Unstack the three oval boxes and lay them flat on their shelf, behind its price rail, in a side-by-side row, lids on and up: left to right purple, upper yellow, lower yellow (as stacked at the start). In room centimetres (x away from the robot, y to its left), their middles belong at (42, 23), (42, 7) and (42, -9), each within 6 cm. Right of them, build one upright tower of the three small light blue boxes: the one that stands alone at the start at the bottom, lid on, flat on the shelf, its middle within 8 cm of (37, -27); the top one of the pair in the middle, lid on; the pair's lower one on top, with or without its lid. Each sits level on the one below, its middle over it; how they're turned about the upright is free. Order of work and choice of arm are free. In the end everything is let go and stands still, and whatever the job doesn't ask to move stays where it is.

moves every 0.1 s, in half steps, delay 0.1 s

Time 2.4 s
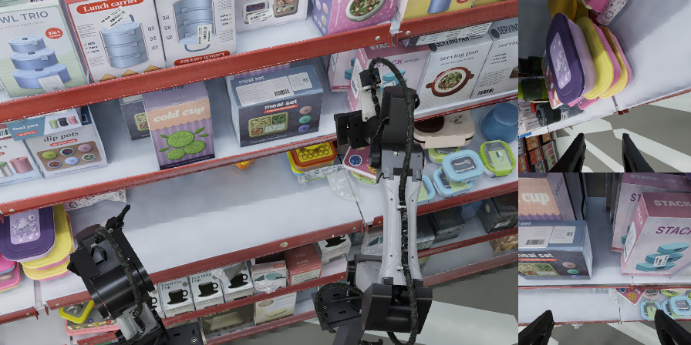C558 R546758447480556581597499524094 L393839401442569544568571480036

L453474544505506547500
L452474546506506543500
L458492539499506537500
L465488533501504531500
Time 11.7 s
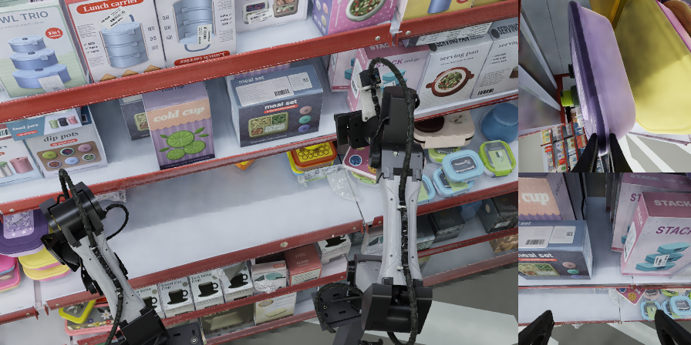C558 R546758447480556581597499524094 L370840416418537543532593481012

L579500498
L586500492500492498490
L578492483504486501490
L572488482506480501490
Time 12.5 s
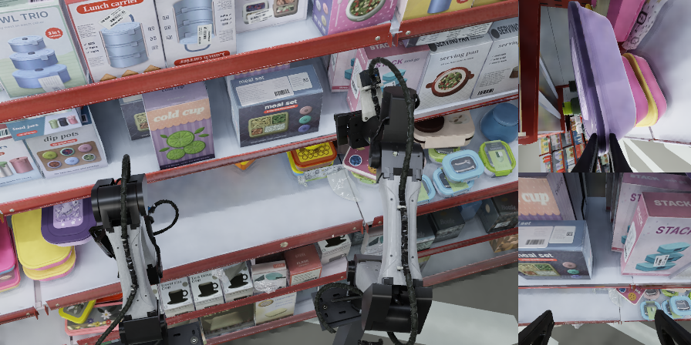C558 R546758447480556581597499524094 L399841421422538550532592480012

L563498478495474503490
L560508481495474505490
L556516478492474506490
L548524472489476510490
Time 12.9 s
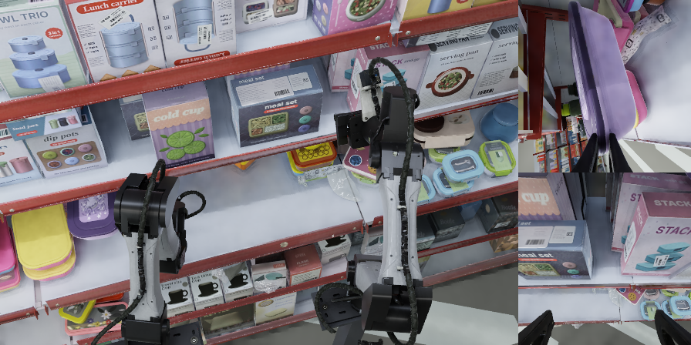C558 R546758447480556581597499524094 L415841426422539550536592484012

L524546460489476512490
L501566453486478515490
L486584447485480519490
L484578453487484520490
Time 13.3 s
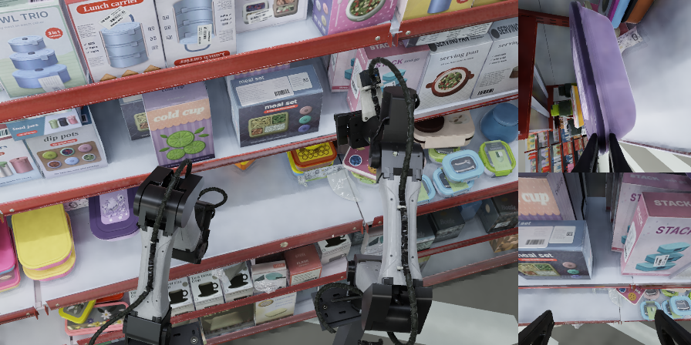C558 R546758447480556581597499524094 L424850428422542547539591485012

L486558466495486519490
L491538479500488516490
L488524483502488517490
L485516478500490518490
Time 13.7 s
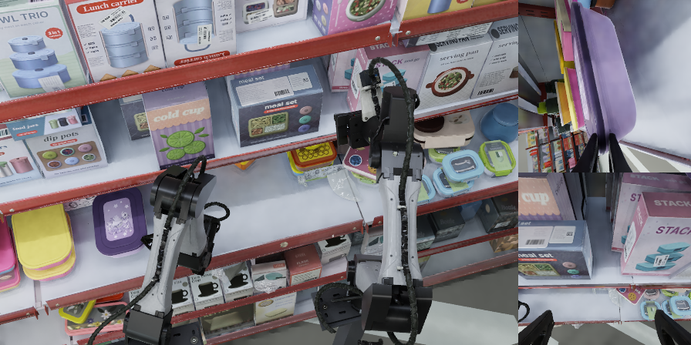C558 R546758447480556581597499524094 L425863426421543544540590483012

L482512473497490520490
L479508468495490521490
L478504470493490521490
L480500473493490521490
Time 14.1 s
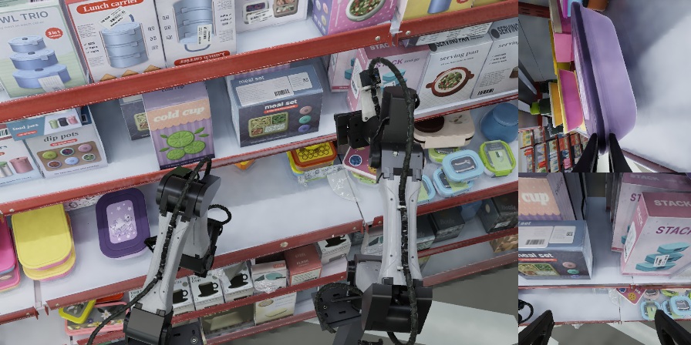C558 R546758447480556581597499524094 L426868426421543544541590486012

L480500471493492521490
L479500468493492523490
L478500464490492524490
L475494465490492524490
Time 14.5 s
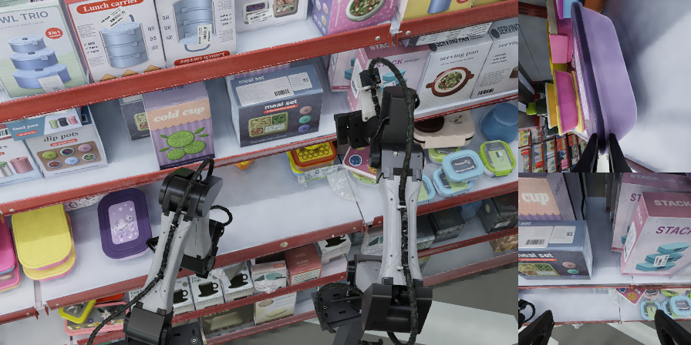C558 R546758447480556581597499524094 L426871427421543545542590487012

L477488468491492522490
L474484469491492522490
L475484467491492522490
L475484467491492522490
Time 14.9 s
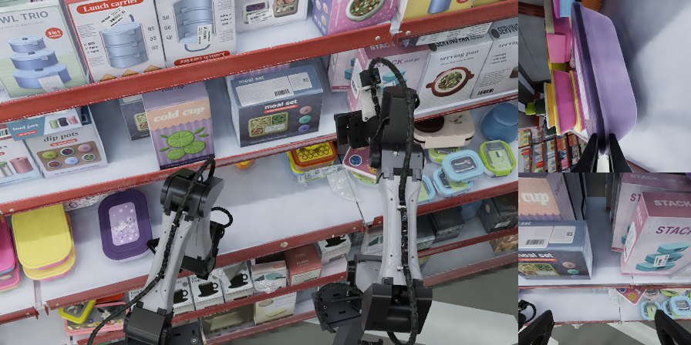C558 R546758447480556581597499524094 L426872427421543545542590487012

L475484467491492522490
L475486467489492522490
L478488470490494518490
L483492475490494514490
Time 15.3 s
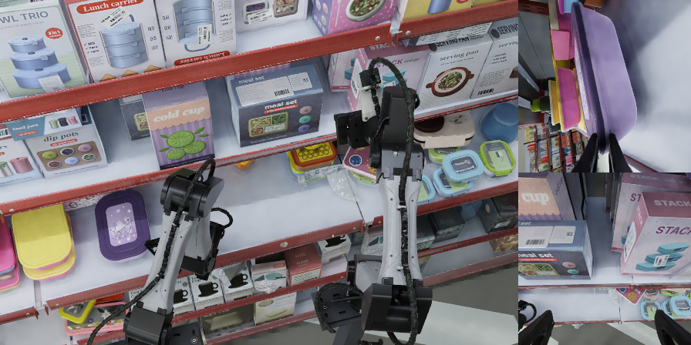C558 R546758447480556581597499524094 L425871425419540543538592487012

L490494483494496509490
L494496492497498505490
hold
hold
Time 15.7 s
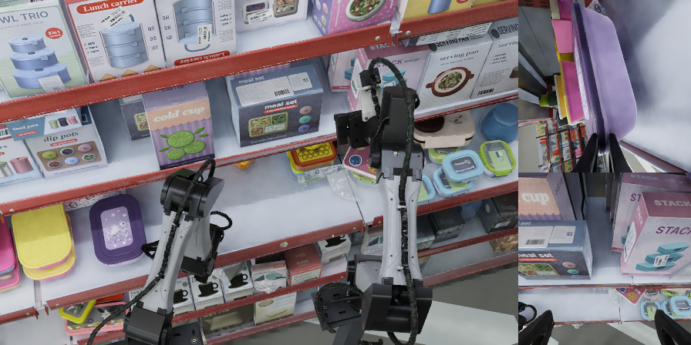C558 R546758447480556581597499524094 L423870423416537540533593485012

hold
hold
R506518499501508506460 L501508502
R514534501501516513460 L501514502
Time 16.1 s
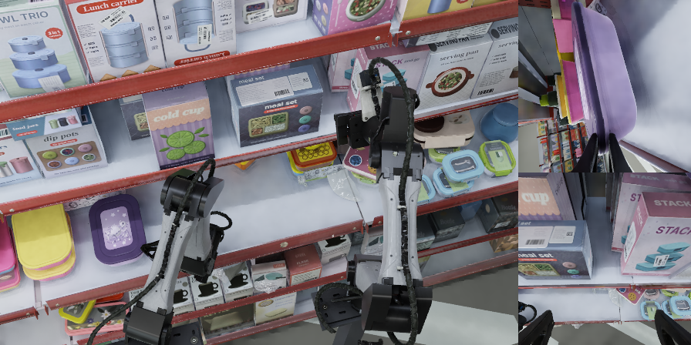C558 R546758447481556581597500524085 L423870423416536540533593485012

R524560502501528521460 L501518502498500500490
R534566506506538528471 L503518507
R537566511509544531480 L504514509
R540560514513548534494 L503514507
